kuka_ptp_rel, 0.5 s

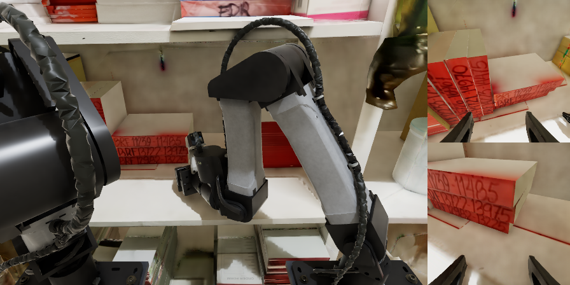R joints 55 127 30 83 28 6, 311 70 39, 88 42 -21, 43 -90 0, 69. L joints 44 49 21 3 55 21, 272 303 193, 94 -22 -25, -23 -97 0, 59. Camera -244 3 424, 87 0 -49, 0 -100 -1

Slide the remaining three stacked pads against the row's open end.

R: PTP_REL {A1 0.17, A2 0.13, A3 0.08, A4 0.22, A5 0.20, A6 0.07}
R: GRIP(69.9)
L: GRIP(60.0)
